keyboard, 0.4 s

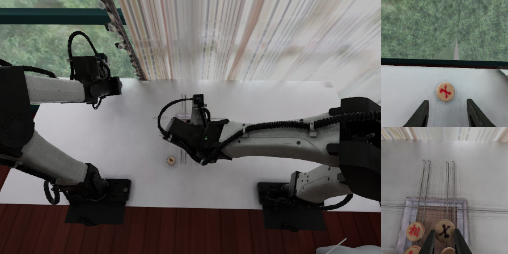R 13 548 260, -6 70 71, 100 3 5, 23. L -323 585 455, -1 73 68, 100 -1 2, 47. Camera 614, -1 91 41, 100 1 0

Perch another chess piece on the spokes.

R> a1 f9 s3 x6 L> f11
